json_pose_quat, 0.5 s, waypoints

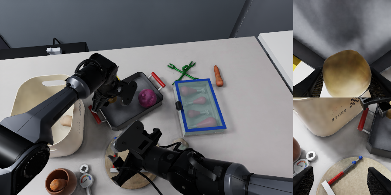R 224 13 134, 47 61 -64, 70 -70 -15, 68. L 446 57 64, 28 8 -96, -85 48 -21, 54. Camera 60 -30 639, 53 -7 -85, -14 -99 0
{"right": {"position": [0.224, 0.013, 0.134], "rotation": [0.221, -0.848, -0.317, -0.362], "gripper": 0.068}, "left": {"position": [0.446, 0.057, 0.064], "rotation": [0.140, -0.511, 0.847, -0.038], "gripper": 0.054}}

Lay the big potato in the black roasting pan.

{"right": {"position": [0.176, 0.059, 0.139], "rotation": [0.256, -0.745, -0.417, -0.454], "gripper": 0.066}, "left": {"position": [0.450, 0.054, 0.028], "rotation": [0.132, -0.510, 0.849, -0.037], "gripper": 0.047}}
